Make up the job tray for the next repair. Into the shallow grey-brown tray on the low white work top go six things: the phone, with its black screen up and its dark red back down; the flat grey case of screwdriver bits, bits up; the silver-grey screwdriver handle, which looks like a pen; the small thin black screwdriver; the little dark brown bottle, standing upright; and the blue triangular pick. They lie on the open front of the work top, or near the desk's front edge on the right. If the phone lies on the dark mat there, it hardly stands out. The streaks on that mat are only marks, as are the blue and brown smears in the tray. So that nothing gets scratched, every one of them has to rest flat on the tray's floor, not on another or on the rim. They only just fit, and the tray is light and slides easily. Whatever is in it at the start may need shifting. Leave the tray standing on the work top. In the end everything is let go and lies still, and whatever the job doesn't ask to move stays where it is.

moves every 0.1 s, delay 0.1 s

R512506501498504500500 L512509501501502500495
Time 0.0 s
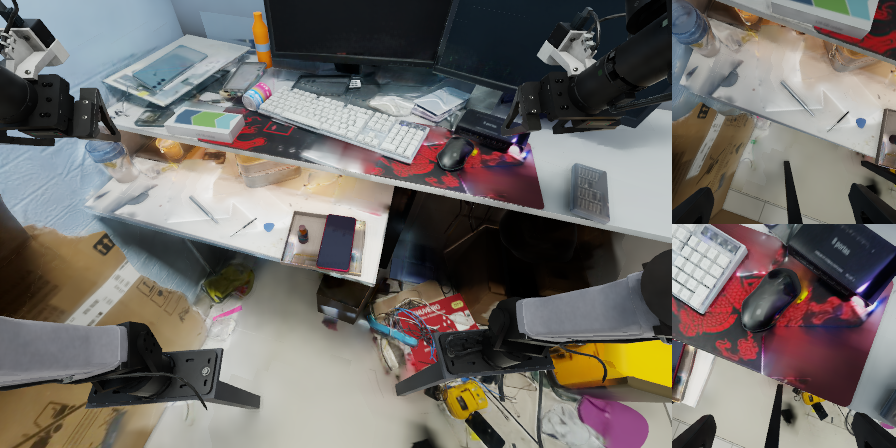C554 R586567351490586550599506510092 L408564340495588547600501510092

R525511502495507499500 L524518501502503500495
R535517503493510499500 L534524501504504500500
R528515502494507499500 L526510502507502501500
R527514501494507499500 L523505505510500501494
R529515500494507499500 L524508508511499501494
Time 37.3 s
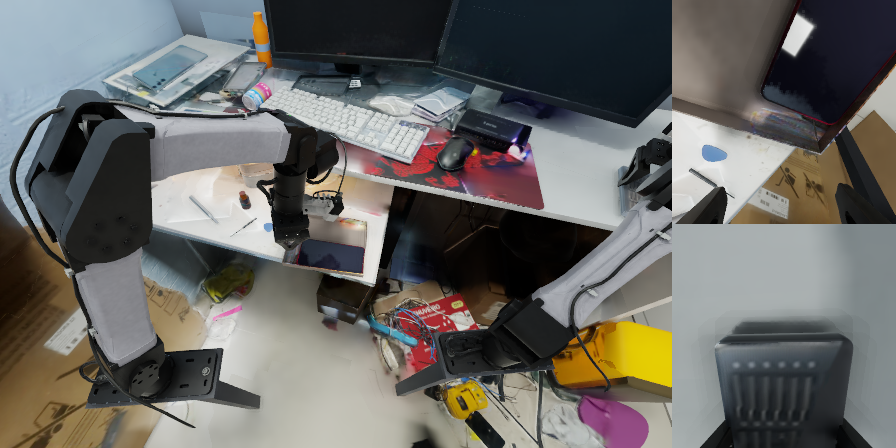C554 R669604353506598517586504449060 L478626338485599499533504406071

R502475499503500495490 L481505503500470494494
R502472499504500494490 L481505504501470494500
R487474496503496495490 L483506504501473494500
R471475492503491496490 L487506504501476494500
R459475490503487495490 L489507504501479494500
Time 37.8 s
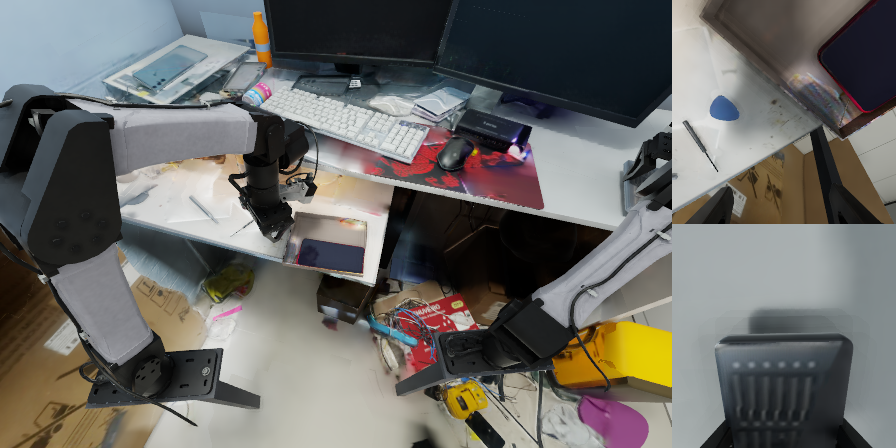C554 R666601352505598517587504450060 L468625340489599497563505422066

R471476496505489494490 L494508502500484495500
R476479500506488493490 L494508502500484495494
R476486499505488494490 L493507503501483495494
R467490495503486495490 L490507504501482495500
R475487498504489495490 L492507503501485496500
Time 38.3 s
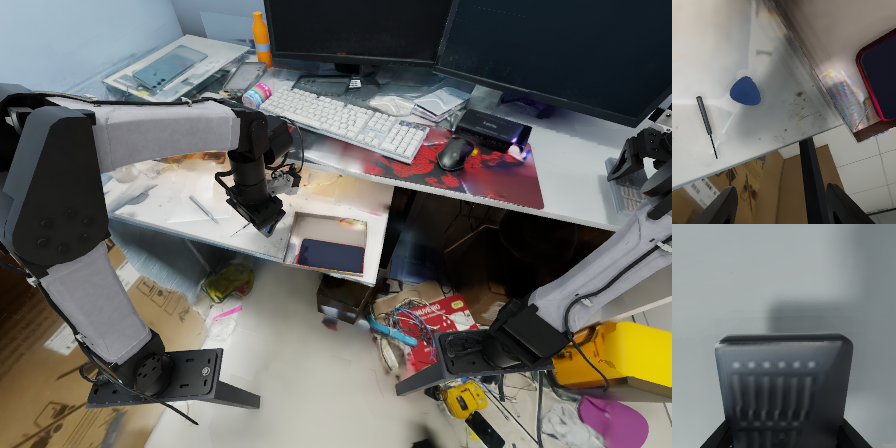C554 R649596348502598519593505464060 L463625342492600497577504436060

R476483499505488494490 L493507504501485496500
R474485497505488494490 L492508504501484496500
R465488494504486496490 L489508505501482496500
R473488497504488496490 L492508504501485496500
R473487497505488496490 L493508505502485496494
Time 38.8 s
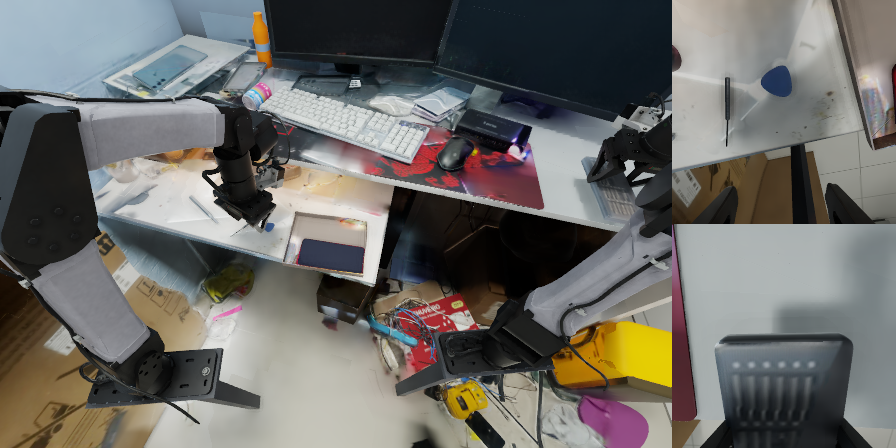C554 R635592347501598522598504480060 L457624344493600497587505451060

R470489495504488496490 L493508505502484495494
R462491493503486497490 L490508507502482495500
R472490496504489497490 L492508506502485496500
R472490495503489497490 L493509506502485496500
R469492492502489498490 L493509506502484496500
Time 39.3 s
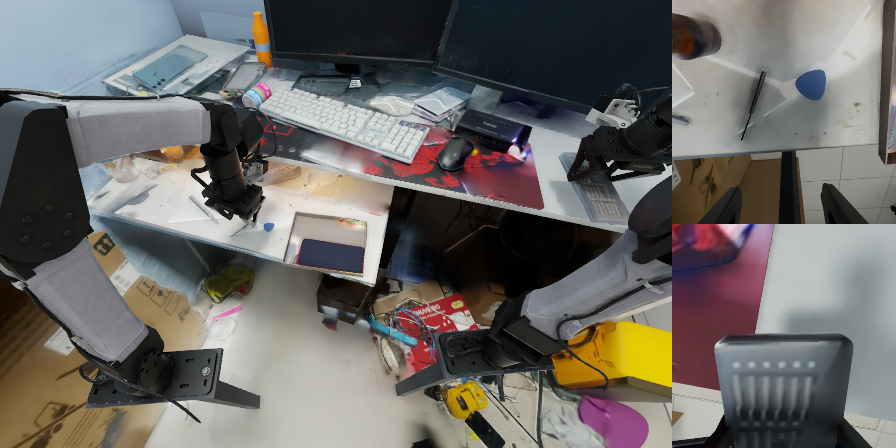C554 R623589345499597525600503494060 L452625346494600498594505466054

R461492490502486498490 L489509508502482496500
R471492492502489498490 L492508507502485496500
R470492490502490499490 L493509507502485496494
R467494490501489499490 L493510507503484497494
R459494488500487500490 L490510508503482497500
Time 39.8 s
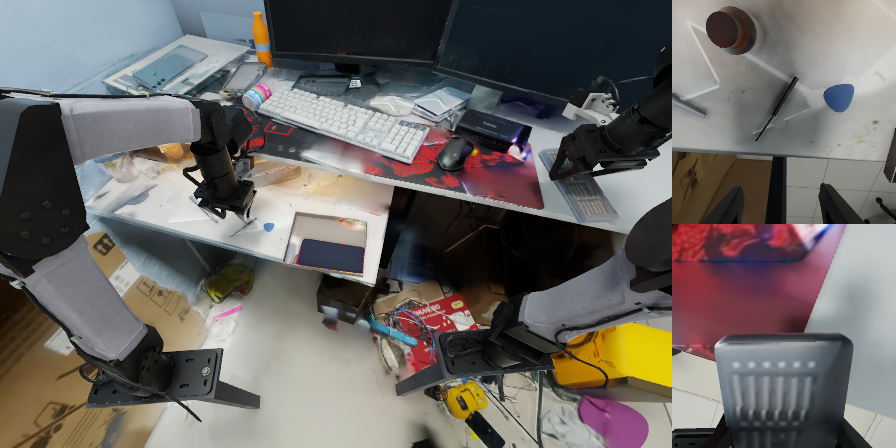C554 R609586344496596527599501510060 L447625349495600500598505483049

R469494489500490499490 L492510507502485497500
R470495489501491500490 L491510508503485497500
R467497489500491500490 L490510509503484497500
R459497488500489500490 L488512511503481497500
R470496490500493500490 L491511509502485498500
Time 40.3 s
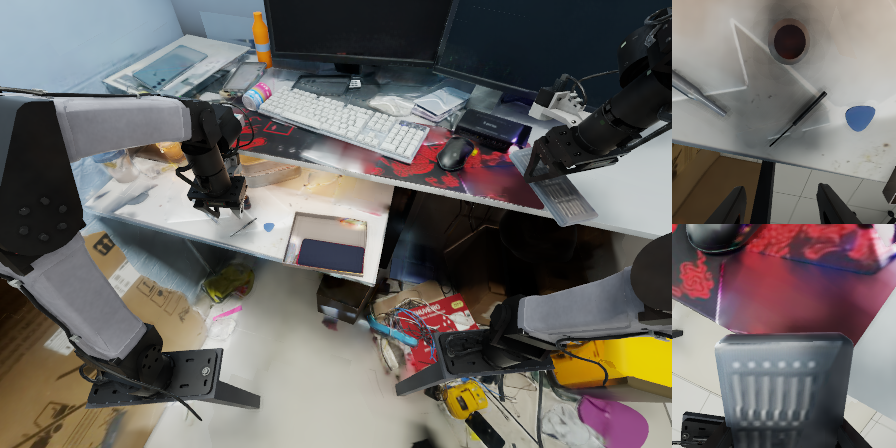C554 R593584341490596527596501529060 L442626351495600501600505502049

R472499491500493499490 L491512509502485498494
R470503493500493499490 L491513510502484498494
R461506494500490499490 L487515513503481498500
R475504496501494499490 L490515511502485499500
R478506499502495498490 L490516511502485499500
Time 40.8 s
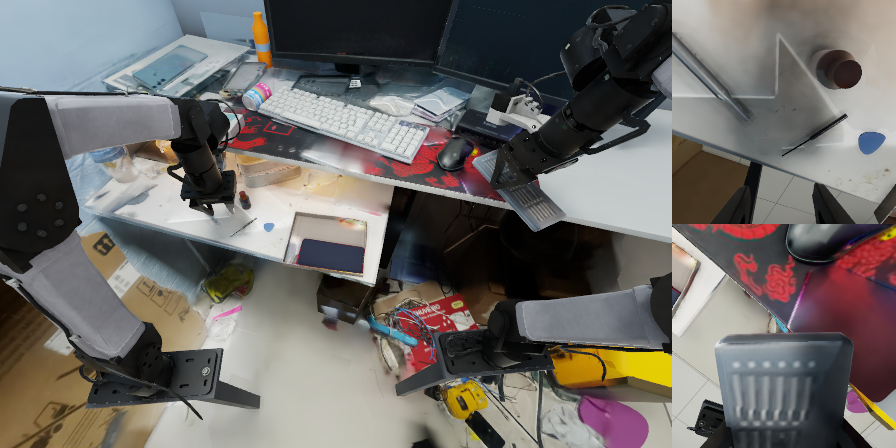C554 R576585338484596523589504546060 L437625354496600504598503520043

R475509503503494498490 L490517511501485499500
R466513505504490498490 L487518513501483499500
R477508508505494498490 L489519511501486500500
R480510513507496499490 L490519512501486500495
R477513516507495499490 L490519514501486500495
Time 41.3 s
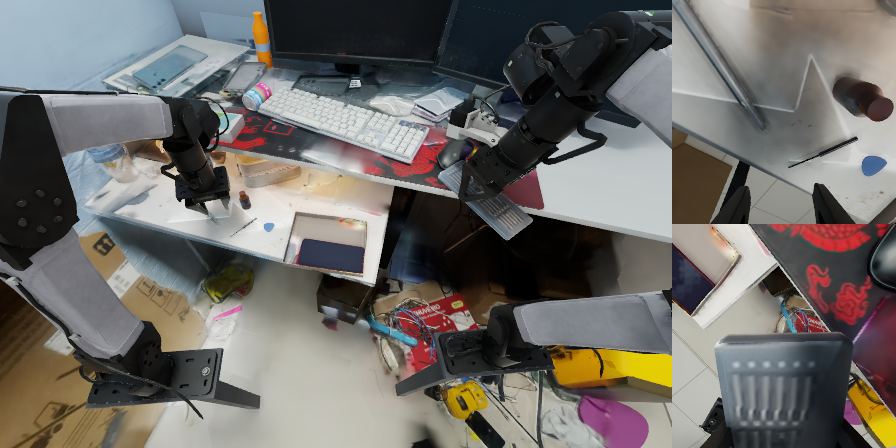C554 R565589336481596519582505557060 L433626355496600505594502535041

R469519517506491499490 L487520515501484501500
R477514516506494499490 L488518514501487501500
R477517520506495499490 L489516515501487501500
R474520521506494499490 L489515516502487501500
R467524521505491499490 L487516517502486502500
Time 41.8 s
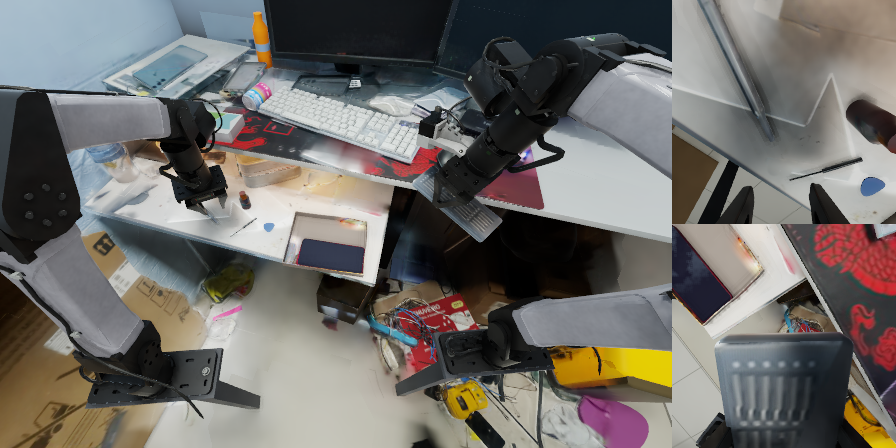C554 R552595338477596518572505569060 L430627357496600505588502548039

R476519520505494499490 L488516514501489502500
R476518521506495500490 L489516514501489502500
R472519521506493500490 L489516514502489502500
R465523520505490500490 L488516514502488502500
R473520518505493500490 L489516513501490502500
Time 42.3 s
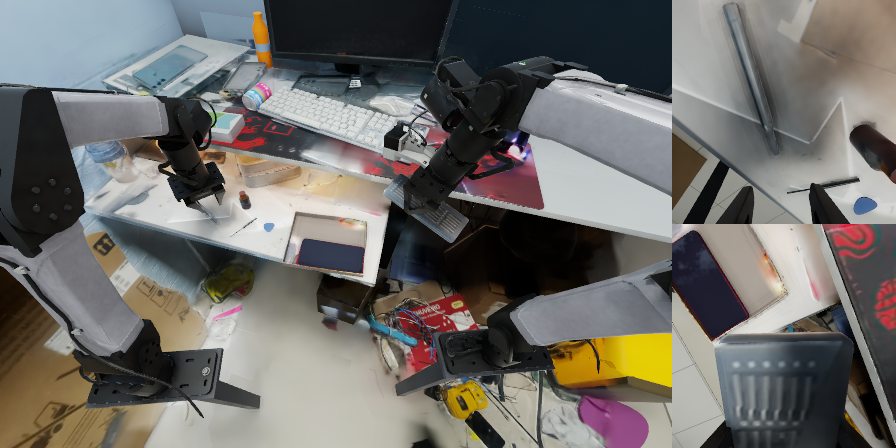C554 R540603340475596515562505578060 L427628359494600505582502558039

R473520519505493500490 L489516513501491502495
R470520519506491501490 L489516513501491502495
R463524520505488501490 L489516512501490502500
R471518518505491501490 L490516512501492502500
R470516518506490502490 L491516511501492502500
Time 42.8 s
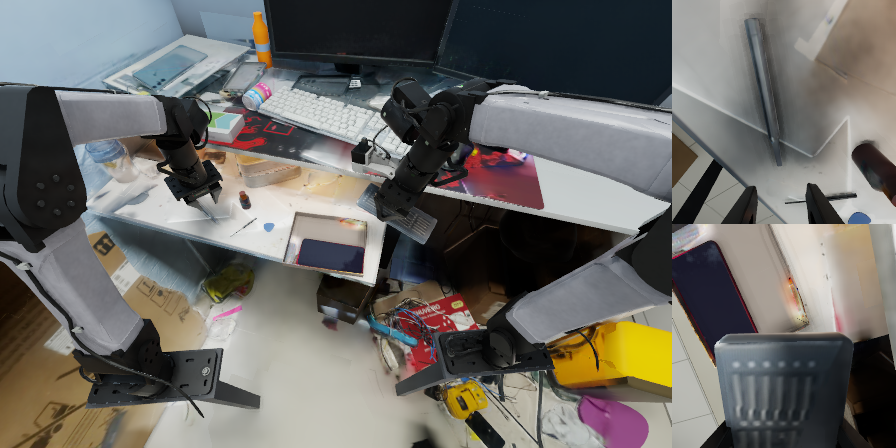C554 R529612343474596511552505585060 L425629360493600505576502565034

R465515519506489503490 L491516512501493502500
R458519520506486504490 L490516512501492502500
R465514519505489504490 L491516511501493502500
R463509522507489505490 L491515510501494502500
R459507524508489506490 L492515510501494502500
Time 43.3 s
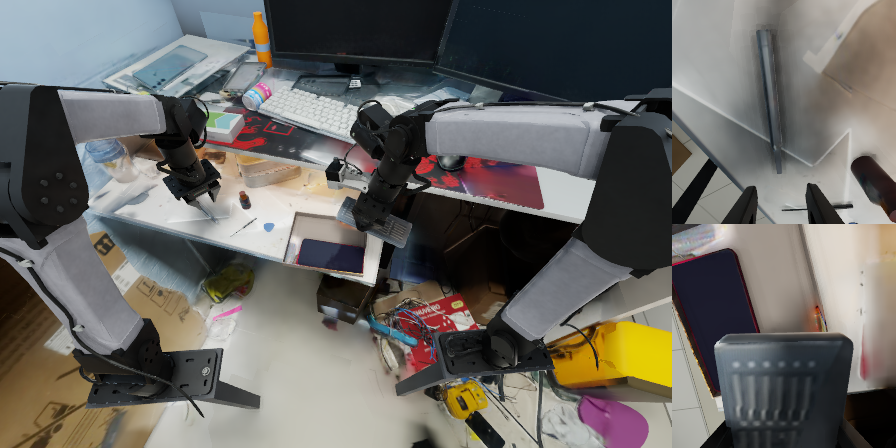C554 R519621344473596506540506591060 L423629361492600505573502569034

R454510524507487506490 L491516510501494501500
R462510520506489505490 L492516511500495501500
R467508518505490505490 L493516510500496501500
R471505518506492505490 L494516509500497501500
R471504518506492505490 L494515507500497502500
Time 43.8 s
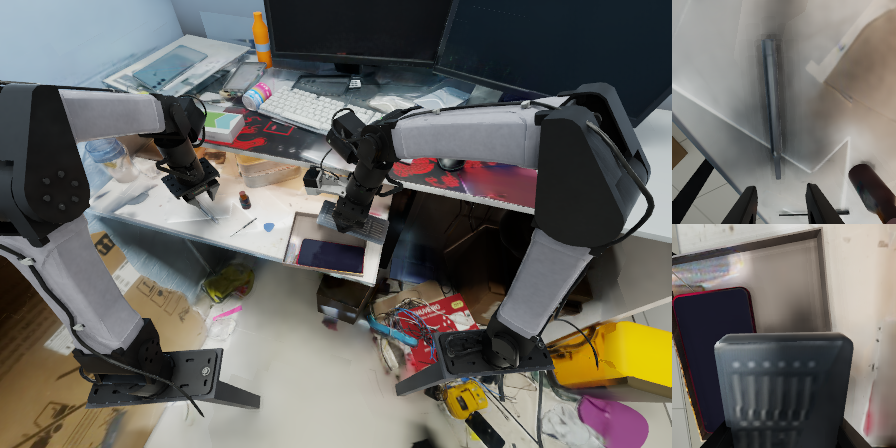C554 R508627347470595504528505596060 L422629362492599506571502571034

R473505516505493504490 L495515507500497502500
R476503515505494504490 L494515507500497502500
R478502515505495504490 L495513506
R481501514505495504490 L496508505
R481501514504495504490 L498503503
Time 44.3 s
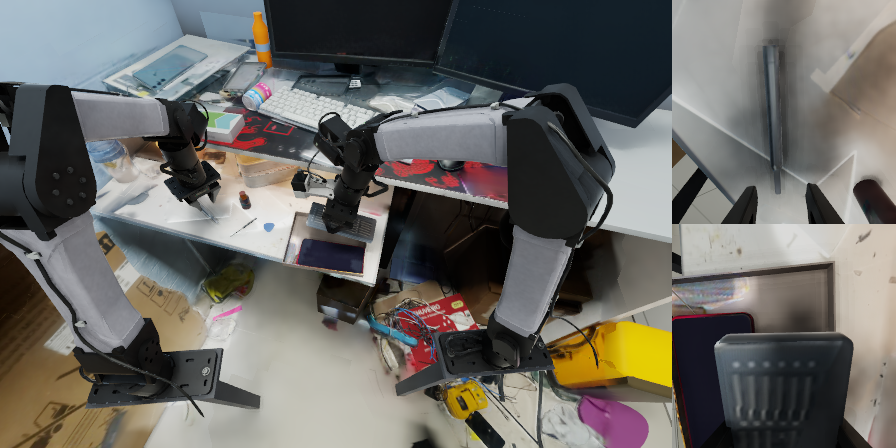C554 R502630348469595502522504598060 L421633364490599505569503573034

R481501514504496504490
R481502513504496504490
R484501512504497503490
R487499511504497503490 L500501498
R488498512504498503490 L500501498
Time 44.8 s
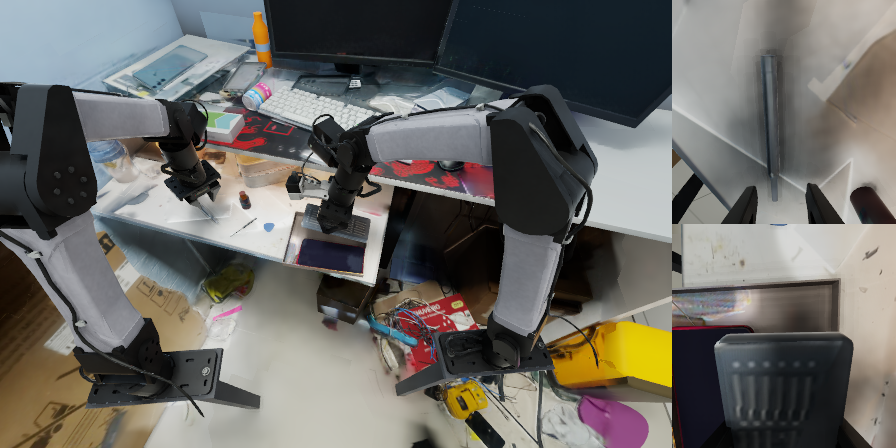C554 R500631349469595501518505598060 L421633365490599506568502573034

R489497512504499503490 L500501498
R490498511504499503490 L500501498
R490498511504499503490 L500501498
R492499509503499503490 L500501498
R494499507502499502490 L500501498
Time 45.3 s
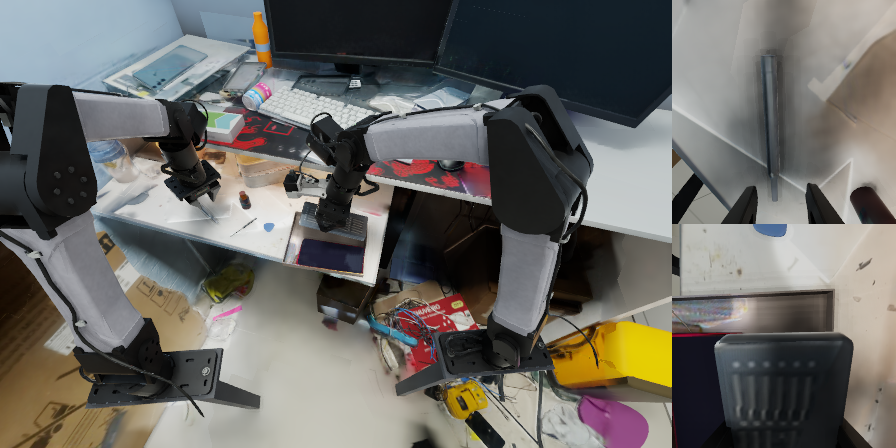C554 R498631351467594503517503598060 L421633365490599506568502573034

R497499504 L500501498
R498499502 L500501498
hold
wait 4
R501506500499500499490 L498509496
R500512499498500497490 L496517493499502499500
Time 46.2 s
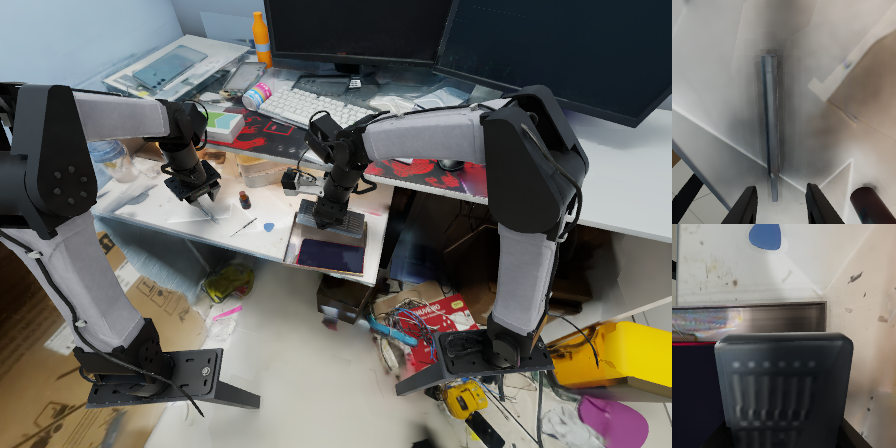C554 R497631352466594504517502599060 L421633364490599506568503573034

R501514499498500497490 L497517494
R501512499 L498512500
R501509498 L501508506502502499500
R501509499 L502508506503502499500
R501512498 L502511504502502499500
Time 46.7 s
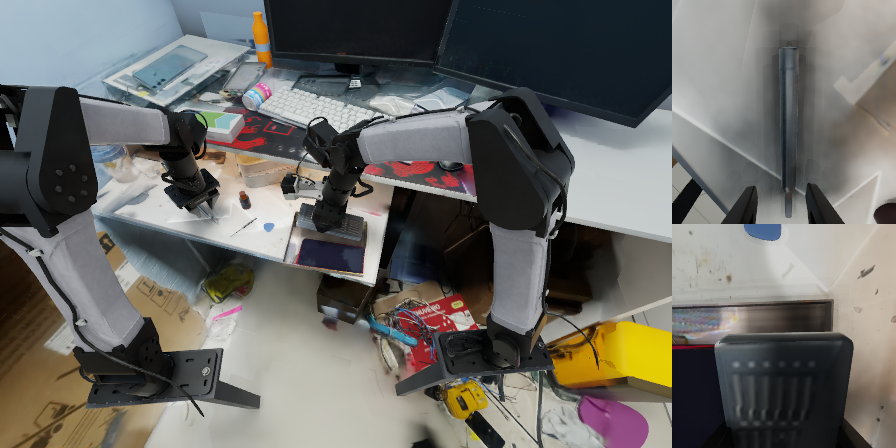C554 R496634352467594503517503599060 L419638362490599504568504573034

R503516497 L502513503
R506516496 L503514504
R509514495 L502513505
R510513493 L502509505502502499500
R513513494498500497490 L502505505502502499500
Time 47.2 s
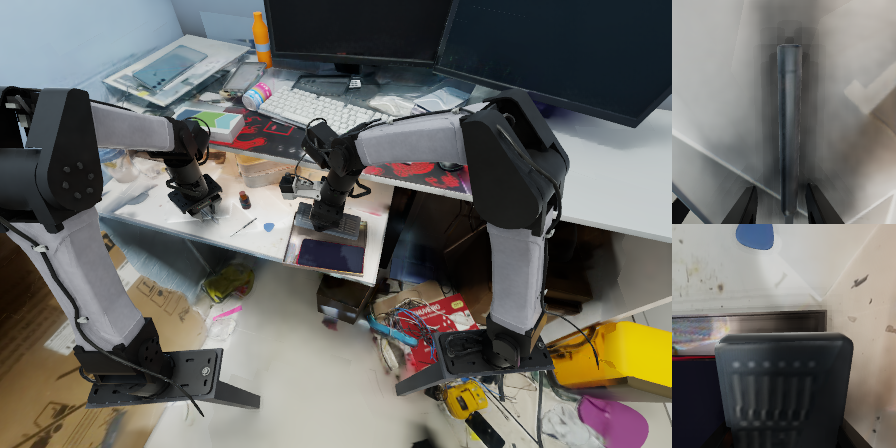C554 R495636353466594504517502599060 L419642362490599503568505573034

R515513494498500497490 L502505503
R517513495498500497490 L503505503
R517513494498500497490 L503505503
R519513494498500497490 L502505503
R522513495498500497490 L502505503
R521513496498500497490 L503505503
R521513496497501497490 L502505503
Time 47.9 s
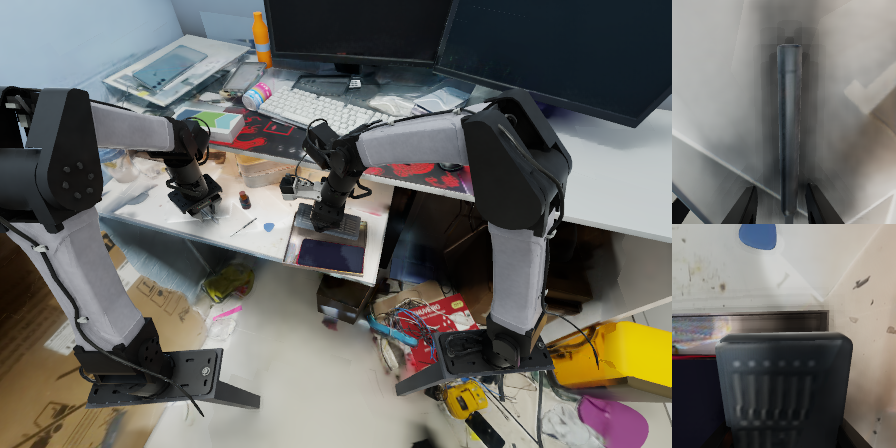C554 R495636353465593504515501599060 L419642362490599503568505573034

R521513496497501496490 L502505503
R521513496497502496490 L502505503
R521513496497502496490 L502505503
R521513496498502496490 L503505503
R521513496498502496490 L503505503
R521513497497502496490 L503505503
R521513496497502495490 L502505503
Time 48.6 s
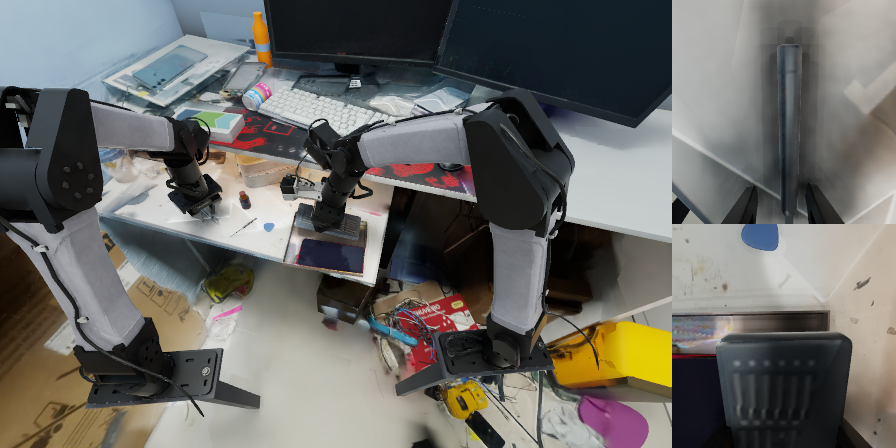C554 R495636353464593504515502599060 L419642362490599503568505573034

R521513496497502495490 L502505503
R516507495497502495490 L502505503
R511501494497502495490 L503505503
R509501492497502495490 L502505503
R507501491497502495490 L502505503
R507503492498502496490 L502505503
R507506492498502496490 L502505503
R508508493498502496490 L503505503
R509511492497502495490 L503505503
R509512492497502495490 L502505503
R509512492497502495490 L502505503
R509512491497502495490 L502505503
R509512491497502495490 L503505503
R509512491497502495490 L502505503
R509512492497502495490 L502505503
R510512493497502496490 L502505503
R510512493497502496490 L503505503
R509511492497502496490 L503505503
R508510491496501496490 L502505503
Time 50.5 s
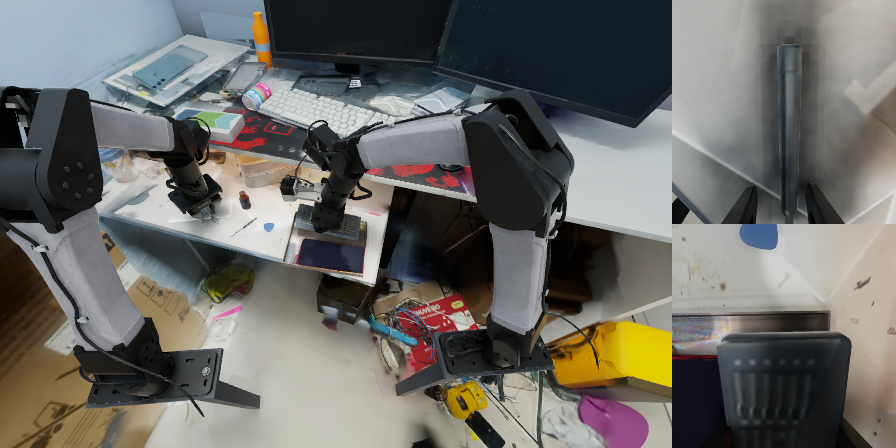C554 R495636353465593505515500599060 L419642362490599503568505573034

R508509492496501497490 L502505503
R507509492496501497490 L502505503
R507509492496501497490 L503505503
R505500496496501497490 L503505503
R502492499496501497490 L502505503
R502488499496501497490 L502505503
R501484500497501498490 L502505503
R499481501 L503505503
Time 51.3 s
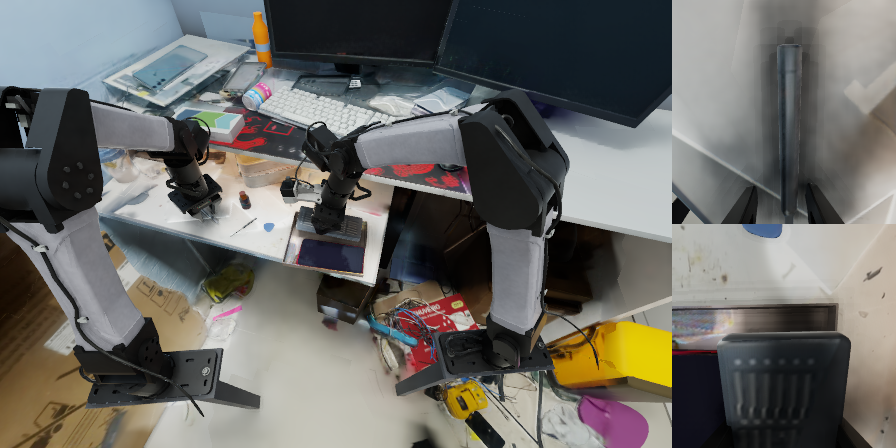C554 R497637351469595502515503599060 L419642362490599503568505573034

R497479502 L503505503
R496480501502501502490 L502505503
R496480500503501503490 L503505503
R495481501503501503490 L503505503
R496482502503501503490 L502505503
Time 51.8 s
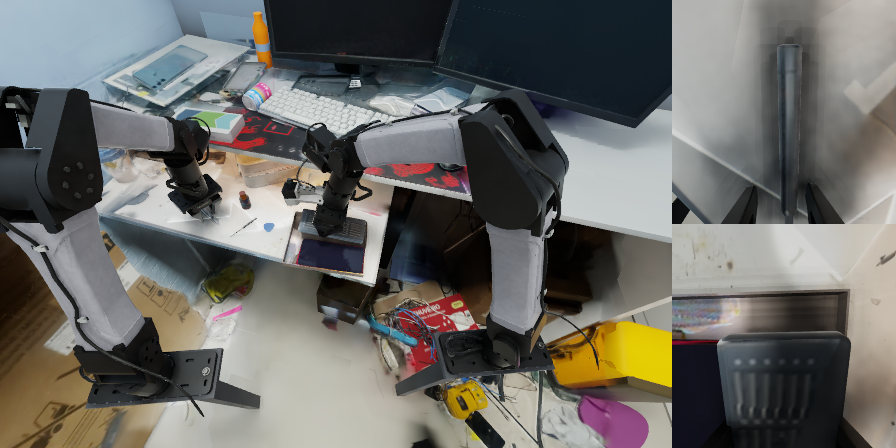C554 R498637350470595500517505598060 L419642362490599503568505573034

R497482502503500503490 L503505503
R497482502503500503490 L503505503
R497482502503500503490 L502505503
R497482502503500503490 L503505503
R497482502503500503490 L502505503
R497482502503500503490 L502505503
R497484502503500503490 L502505503
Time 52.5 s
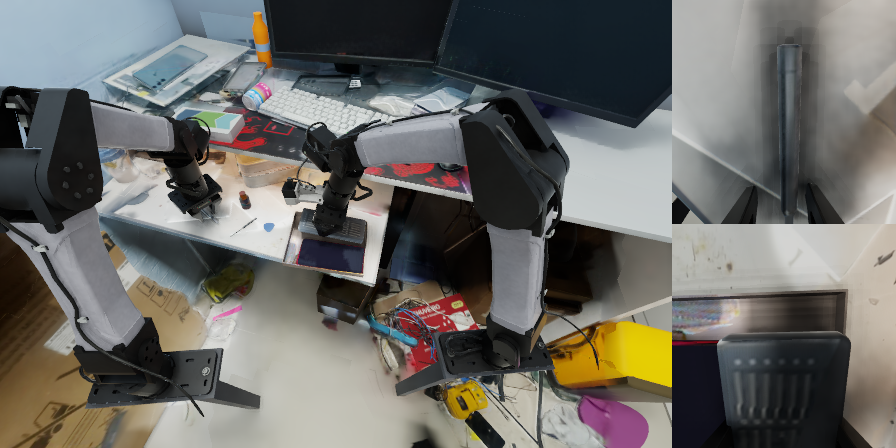C554 R497636351469595501517504598060 L419642362490599503568505573034

R498488502502500502490 L502505503
R499495501 L503505503
L503505503
L502505503
L502505503
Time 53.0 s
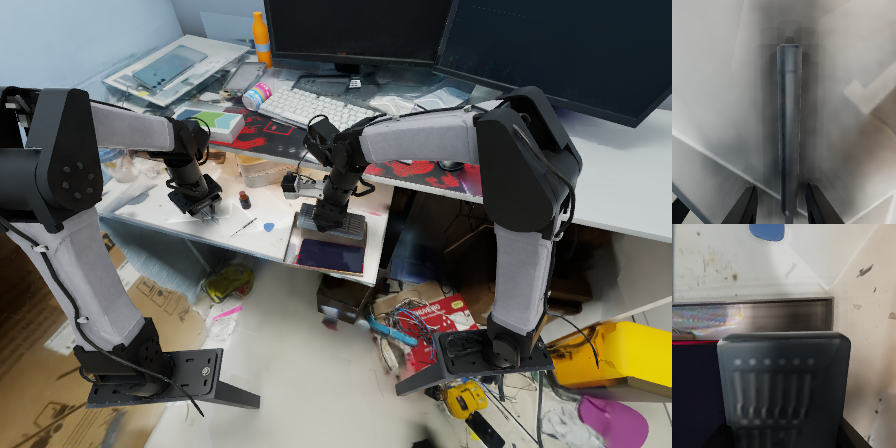C554 R497633351468595502517503599060 L419642362490599503568505573034

L502505503
R498503501 L502505503
R498505501 L502505503
R498507501 L503505503
R499510500 L503505503
R500512500 L502505503
R499514500 L502505503
R499516500 L502505503
R499518500 L503505503
R500519500 L503505503
R500520500 L502505503
R499520500 L502505503
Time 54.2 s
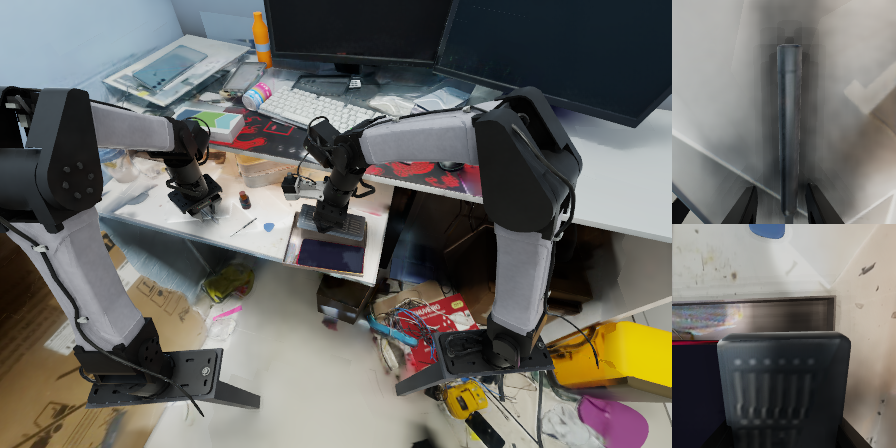C554 R497634351468595503517503599060 L419642362490599503568505573034

R499519500 L502505503
R499518500 L503505503
R500518500 L502505503
R500517499 L503505503
R500517499 L502505503
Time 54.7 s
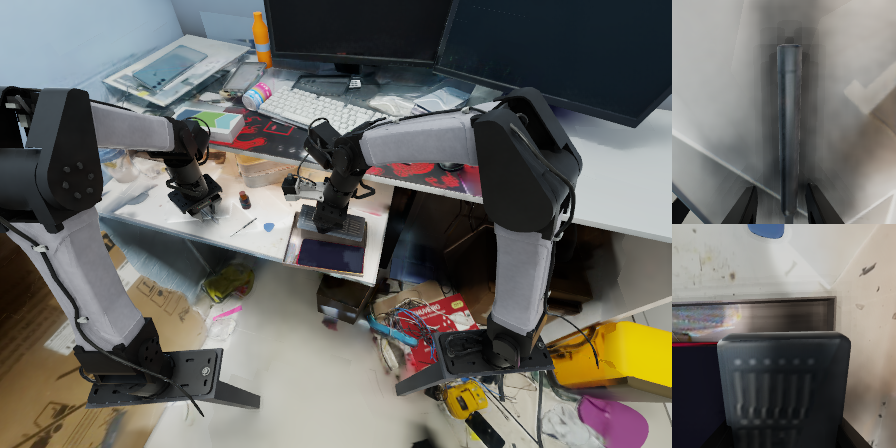C554 R497634351467594503517502599060 L419642362490599503568505573034

R500516499 L502505503
R500512499 L502505503
R500506500 L503505503
L502505503
L502505503
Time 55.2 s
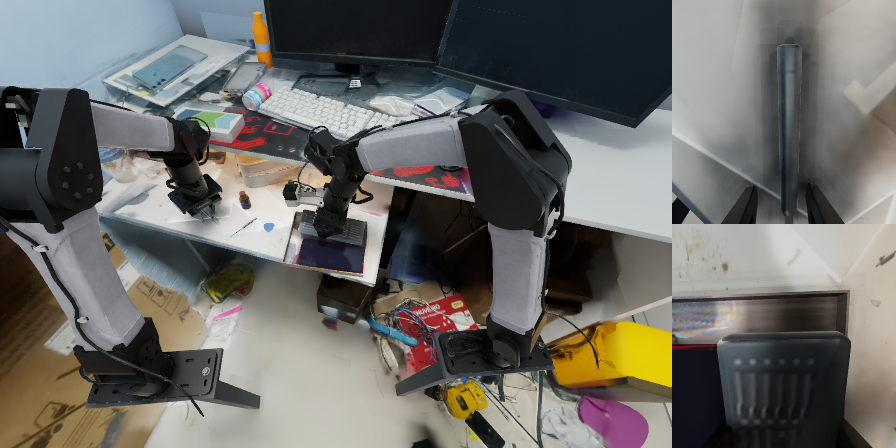C554 R497639351468595502517503598060 L419642362490599503568505573034

L502505503
L503505503
L502505503
R503499502 L502505503
R505499503500500501490 L502505503
R505499504 L502505503
R506498504501500502490 L503505503
R506497505 L502505503
R507496506501499503490 L502505503
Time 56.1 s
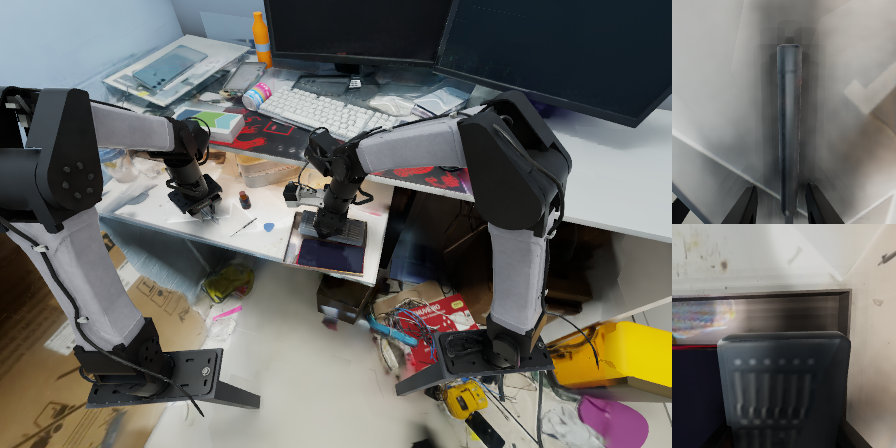C554 R498640350468595502517504598060 L419642362490599503568505573034

R506493508501499504490 L502505503
R504493508502499504490 L502505503
R503494507502499504490 L502505503
R503494507502499504490 L503505503
R504494507502499504490 L502505503
